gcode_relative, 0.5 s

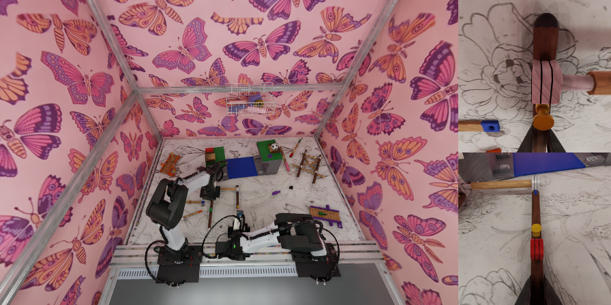R 148 35 29, 87 -1 -50, -4 -100 -4, 12. L 259 171 25, -3 -3 -100, -5 -100 3, 12. Camera -121 73 886, 64 0 -77, -2 -100 -1

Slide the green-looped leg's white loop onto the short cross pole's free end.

T1 G91 G1 X0.0 Y0.0 Z0.0 A0.0 B0.0 C0.0 S0.0
T2 G91 G1 X-0.3 Y-0.3 Z0.1 A0.0 B0.0 C0.0 S0.0
